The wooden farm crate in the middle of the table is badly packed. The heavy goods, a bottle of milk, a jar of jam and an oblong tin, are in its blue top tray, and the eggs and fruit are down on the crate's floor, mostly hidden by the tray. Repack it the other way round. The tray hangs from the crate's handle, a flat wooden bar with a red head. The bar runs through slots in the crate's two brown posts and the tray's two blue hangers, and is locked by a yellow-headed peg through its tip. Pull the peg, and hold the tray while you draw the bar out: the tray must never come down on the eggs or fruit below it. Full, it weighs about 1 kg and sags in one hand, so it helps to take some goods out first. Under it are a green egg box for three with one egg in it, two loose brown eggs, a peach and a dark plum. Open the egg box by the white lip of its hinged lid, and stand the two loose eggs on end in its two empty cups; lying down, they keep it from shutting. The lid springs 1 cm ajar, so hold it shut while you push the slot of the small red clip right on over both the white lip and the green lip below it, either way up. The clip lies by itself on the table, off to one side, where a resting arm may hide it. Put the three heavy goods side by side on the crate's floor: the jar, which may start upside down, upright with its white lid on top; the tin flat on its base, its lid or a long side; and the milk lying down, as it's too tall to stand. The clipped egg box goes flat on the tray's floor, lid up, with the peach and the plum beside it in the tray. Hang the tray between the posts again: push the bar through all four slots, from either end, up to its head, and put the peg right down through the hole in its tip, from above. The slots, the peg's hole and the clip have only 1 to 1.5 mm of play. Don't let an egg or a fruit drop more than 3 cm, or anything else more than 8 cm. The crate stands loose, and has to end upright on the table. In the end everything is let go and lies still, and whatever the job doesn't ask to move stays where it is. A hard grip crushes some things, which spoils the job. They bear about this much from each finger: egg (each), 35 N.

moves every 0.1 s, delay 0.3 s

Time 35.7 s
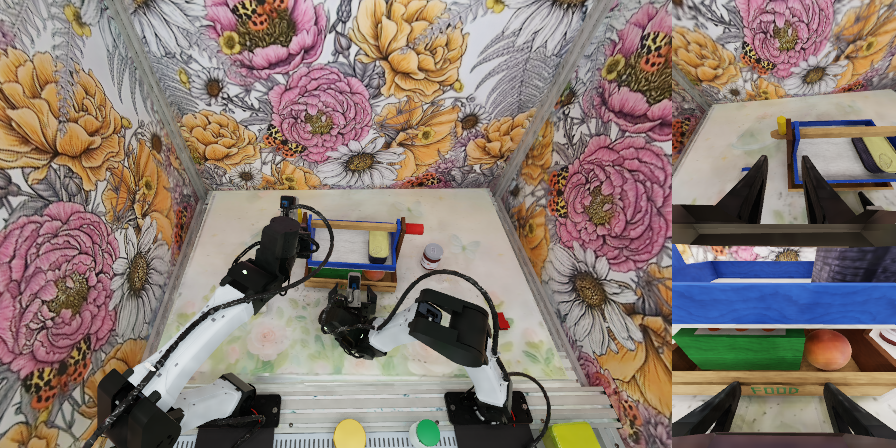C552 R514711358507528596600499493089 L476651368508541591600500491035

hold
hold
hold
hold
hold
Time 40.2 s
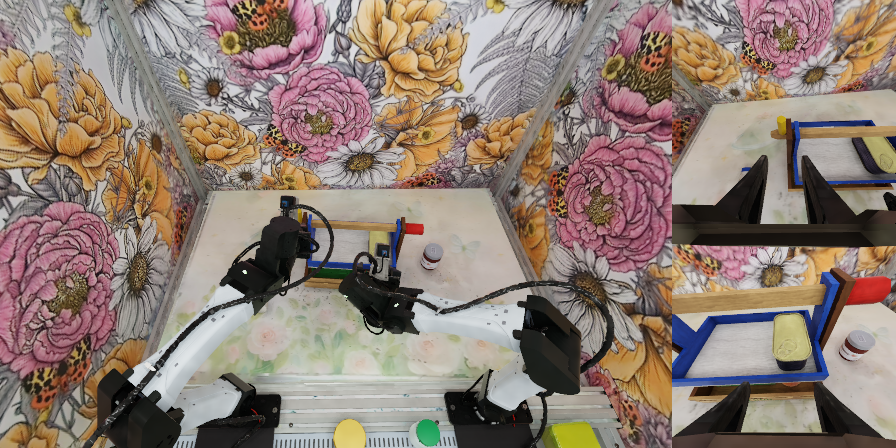C552 R528680357507544589599505490069 L476651368508541591600500491035

R499489499495495498500
R497488497497496500500
R497488497499497501500
R497488497499497501500
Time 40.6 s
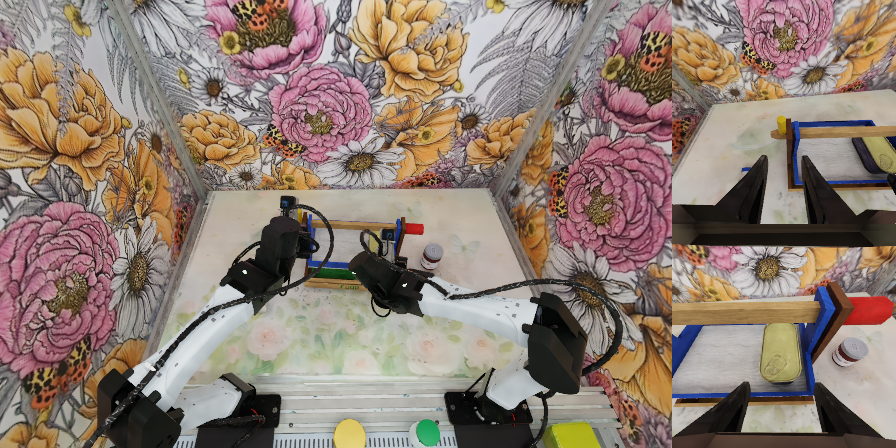C552 R532678362507552585600500492069 L476651368508541591600500491035

R498488498
R498487498
R498488498
R499490499
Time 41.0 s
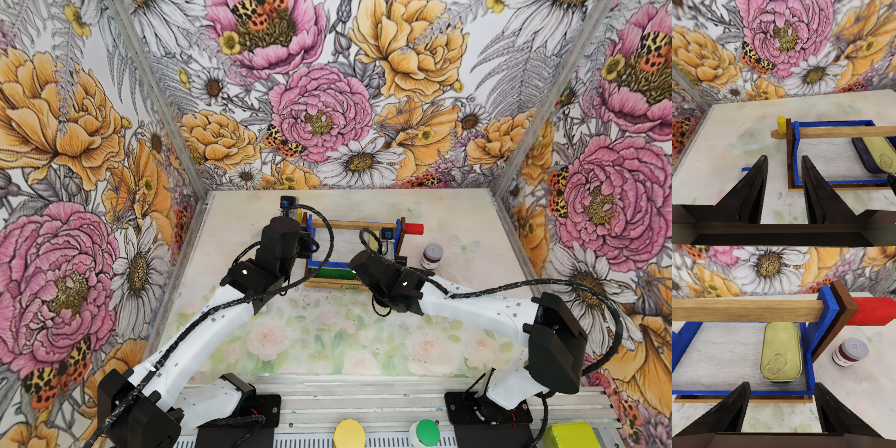C552 R531678362506553584600498494069 L476651368508541591600500491035

R499496499
hold
hold
hold
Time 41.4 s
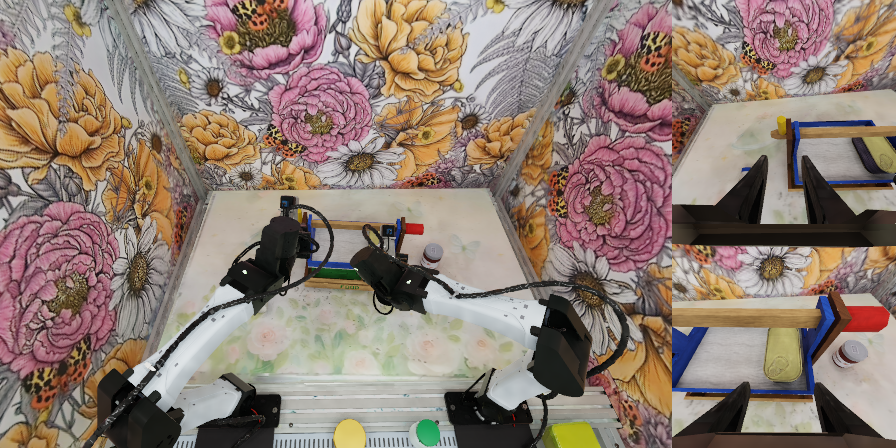C552 R531675362504553584600500495069 L476651368508541591600500491035

hold
R499506507 L498503510500498500500
R500512514 L496505520500497500500
R499517519 L498510529
R498523522501500500500 L500511535
R497523516 L504503526
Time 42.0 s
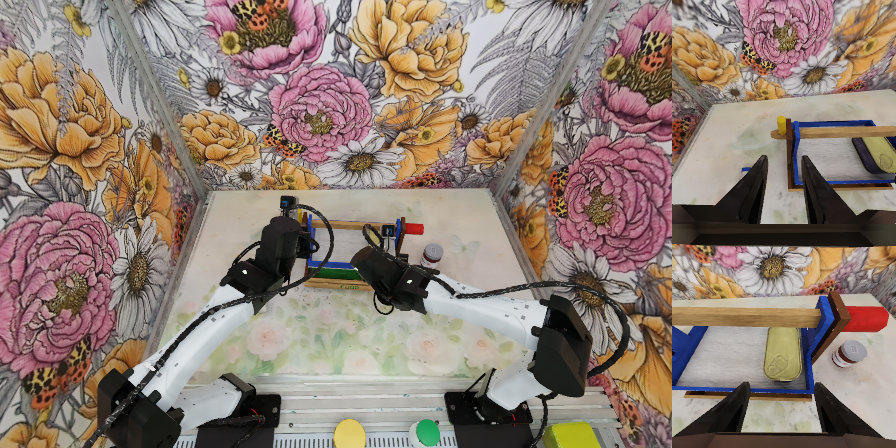C552 R531675362504554584600500495069 L476652368508541591600500491035

R497523513 L506497524504501499500
R498523511 L507493523505501498500
R499524511 L506495525505501498500
R500525509 L505496523504501498500
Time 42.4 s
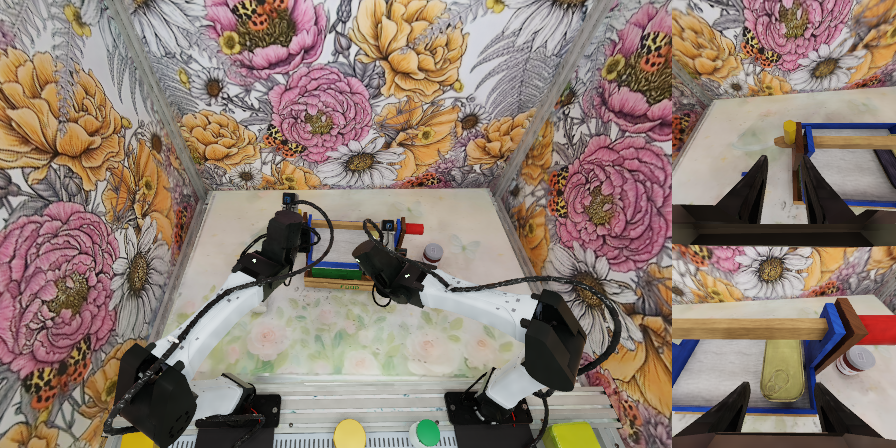C552 R531676367504553585600501495069 L474659376504545589600502495035

R501523506 L504493517504502498500
R501522506 L505489512504502498500
R501522506 L504489509503502499500
R502524507 L504489508503502499500
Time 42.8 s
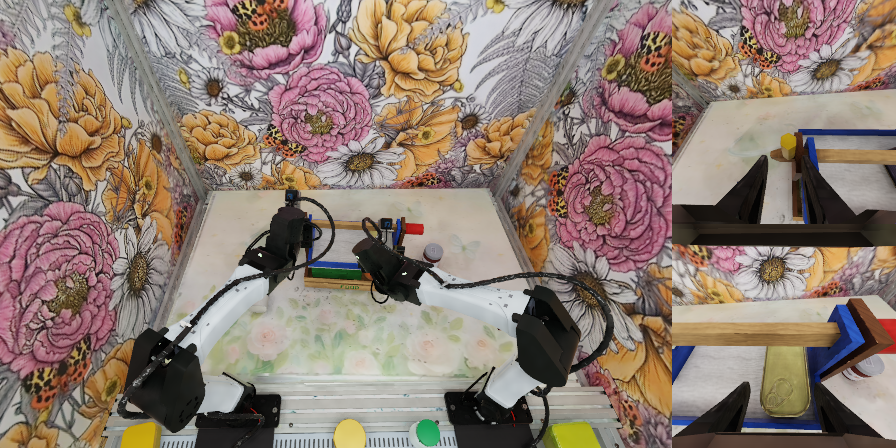C552 R531679371503552585600502495069 L474661381503544590600501496035

R502525507 L504490507503501499500
R502525507499500498500 L503491507
R502524507 L503492507
R501522504 L502493505
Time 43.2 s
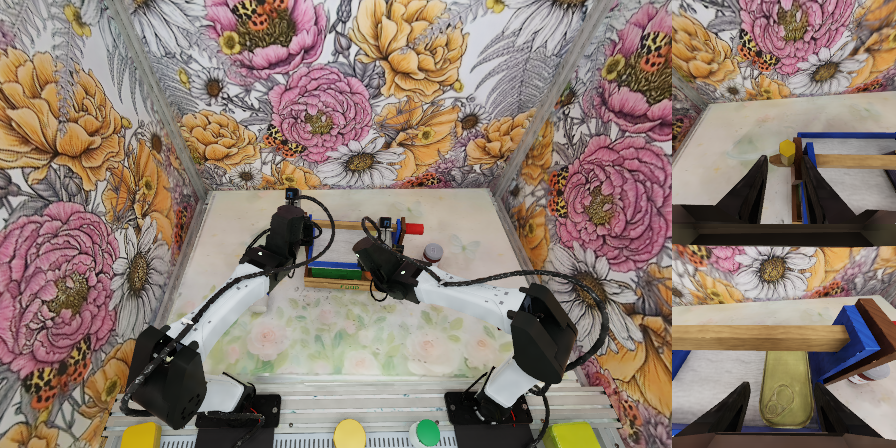C552 R530680373503552585600502495069 L475660382504543590600501495035

R501519502 L501495503
R501518501 L501497501
R502518500
R502518500
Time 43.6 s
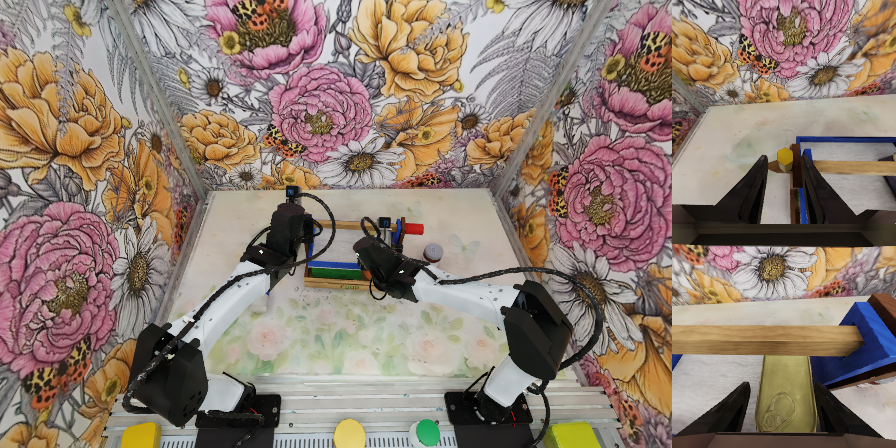C552 R530682374503552586600502495069 L475659384505541591600500495035

R502518500
R502516500
R502510500
R501503500
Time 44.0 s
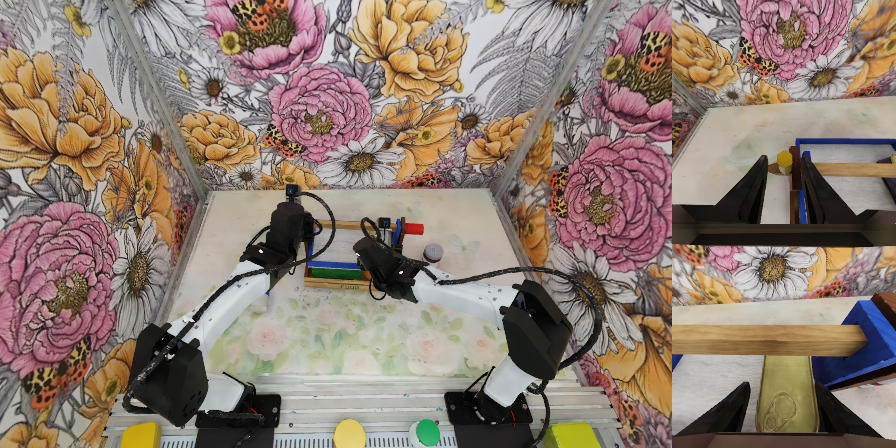C552 R530683374503551586600501496069 L476658384505540591600500494035

hold
hold
hold
hold
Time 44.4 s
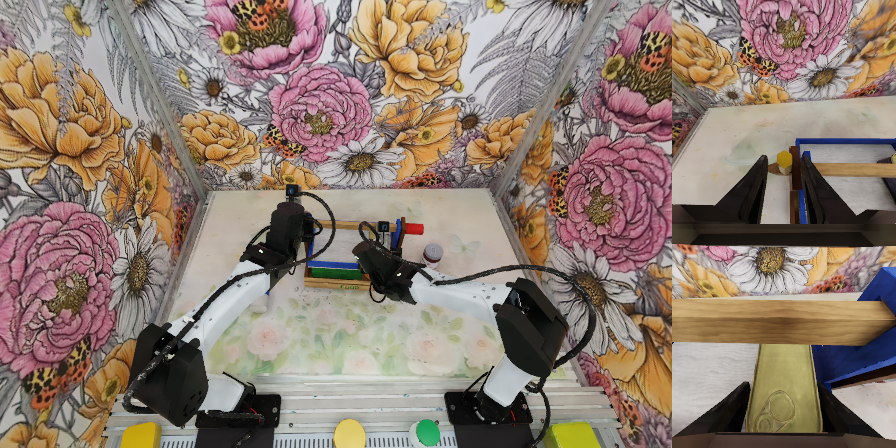C552 R531686374504553585600500495069 L476658384505540591600500494035

hold
R501499500500500500471 L500501500499500500465
R500499500500500500471 L500501500499500500465
R500499499500500500484 L500501500500500500485
R500499499500500500484 L500501499499500500488
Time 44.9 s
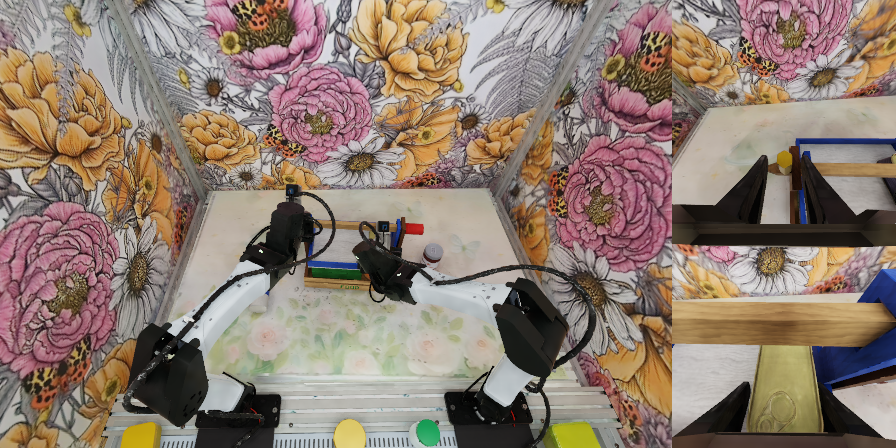C552 R531686374504552585600500495063 L476658384505540591600500494025

R500499499500500500484 L500501500499500500488
L500501499499500500488
hold
hold
hold
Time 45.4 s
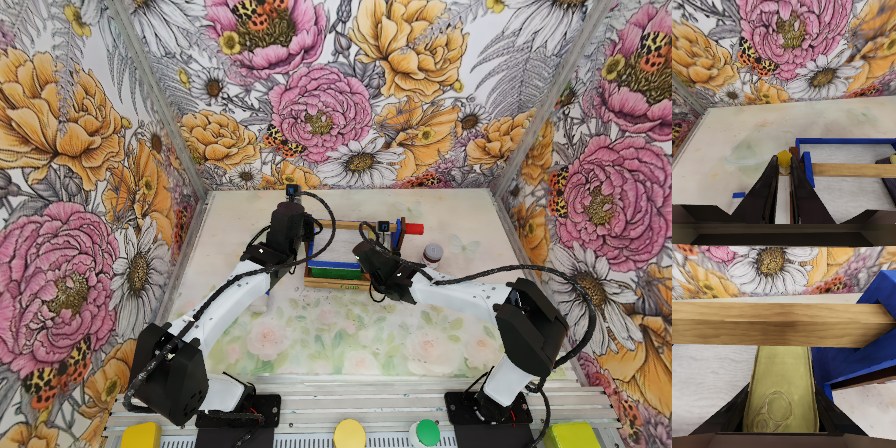C552 R531686375504552585600500495057 L476658384505540591600500494013

hold
R501492499495500500490 L500493500
R501485499490500500490 L500484500
R500480499487500501490 L500477500
R500476500487501502490 L499475499
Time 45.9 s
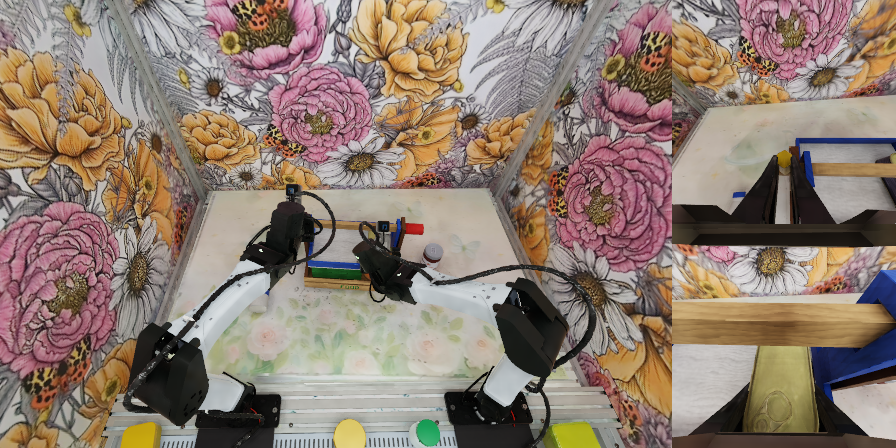C552 R531686375504552585600500496057 L476658384505541591600500494013

R499477501489501503490 L499479498
R499481501491501502490 L499483498
R499487502493501501490 L499488498
R499489503496501501490 L499492498
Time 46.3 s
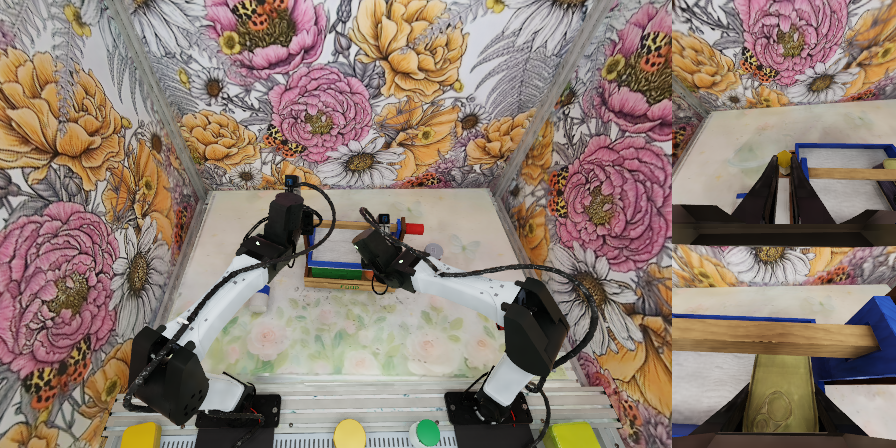C552 R531682373504563578600498497057 L476650384505540592600500494013

R498489504 L499496499
R497487506502502503490 L500499499
R496485508503502503490
R496484509504502504490
